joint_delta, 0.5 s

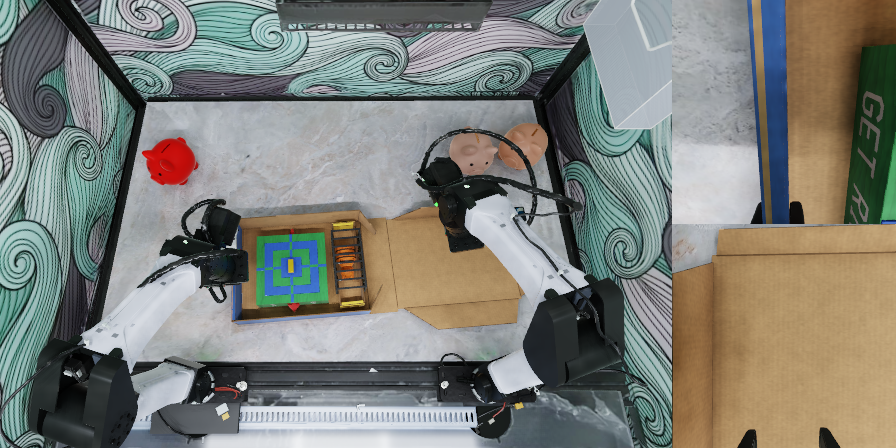R joints 19 100 73 -66 25 105, 307 -275 109, 11 -41 -91, -99 -9 -8, 30. L joints -16 82 46 -47 -3 -21, 238 240 52, 13 1 -99, 8 -100 0, 9. Camera 39 10 893, 35 0 -94, 0 -100 0

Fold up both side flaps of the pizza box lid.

R488272295566417467507 L515531531507498510491
